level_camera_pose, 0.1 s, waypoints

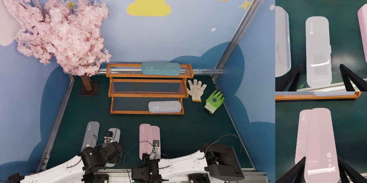R 101 831 234, 8 73 68, 99 -2 -10, 71. L -133 828 251, 9 87 49, 99 -3 -12, 92. Camera 877, 1 78 63, 100 -2 0
R525708308508573568599498490071 L467707313509587549599497488092

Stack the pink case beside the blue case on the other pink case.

R517706314502571571600500497031 L464713311505587549600499492093
